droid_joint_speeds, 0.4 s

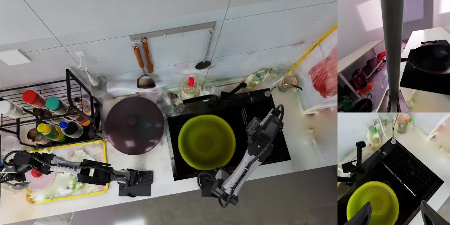R joints -35 71 94 -76 -1 0, 234 -389 325, 51 -33 -79, -56 -83 -1, 71. L joints 80 106 83 18 -42 10, -14 781 314, -52 85 -6, 84 49 -23, 11. Camera -4 11 1423, 26 2 -97, 0 -100 -2

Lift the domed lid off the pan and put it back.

[0.00, -0.01, -0.01, 0.01, 0.00, 0.00, 0.23, 0.00, 0.00, 0.00, 0.00, 0.00, 0.00, 1.00]
